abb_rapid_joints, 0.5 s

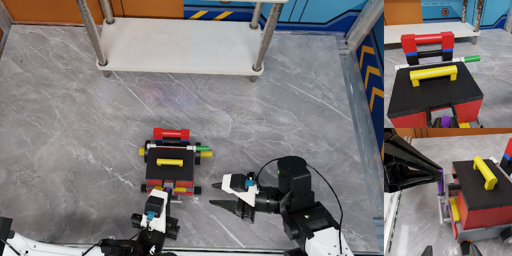R joints 17 46 16 -8 -57 -35, 158 -108 126, 17 92 -34, 98 -17 1, 35. L joints -92 88 33 17 -74 -37, 154 4 135, 95 -25 -18, -25 -97 0, 9. Camera -43 -40 890, 43 -1 -90, 2 -100 2
T_ROB_R: MoveAbsJ [16.6,45.9,15.9,-8.2,-57.3,-34.7], vmax, fine, tool0;
T_ROB_R: g_MoveTo 34.7;
T_ROB_L: MoveAbsJ [-91.5,87.7,33.2,16.7,-73.7,-37.1], vmax, fine, tool0;
T_ROB_L: g_MoveTo 9.1;

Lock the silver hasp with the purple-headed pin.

T_ROB_R: g_MoveTo 35.7;
T_ROB_L: MoveAbsJ [-91.7,89.8,32.3,19.1,-73.8,-37.7], vmax, fine, tool0;
T_ROB_L: g_MoveTo 0.0;
